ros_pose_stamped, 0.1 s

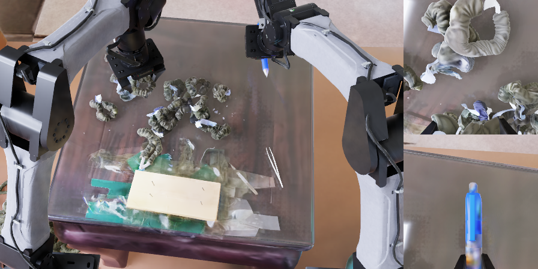R 505 -113 96, 51 6 -86, 11 -99 -1, 15. L 403 157 79, -2 1 -100, 51 -86 -1, 54. Camera -88 -7 843, 44 3 -90, 5 -100 0
right_pose: {position: {x: 0.5047, y: -0.1135, z: 0.0956}, orientation: {x: -0.963, y: -0.051, z: -0.266, w: 0.017}}
right_gripper: {position: 0.0146}
left_pose: {position: {x: 0.4033, y: 0.1569, z: 0.0792}, orientation: {x: -0.964, y: -0.267, z: 0.007, w: 0.005}}
left_gripper: {position: 0.0536}

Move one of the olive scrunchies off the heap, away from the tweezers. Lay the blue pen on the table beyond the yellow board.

right_pose: {position: {x: 0.5082, y: -0.0906, z: 0.0925}, orientation: {x: -0.962, y: -0.065, z: -0.265, w: 0.022}}
right_gripper: {position: 0.0107}
left_pose: {position: {x: 0.3742, y: 0.1729, z: 0.0795}, orientation: {x: -0.964, y: -0.265, z: 0.008, w: 0.005}}
left_gripper: {position: 0.0489}
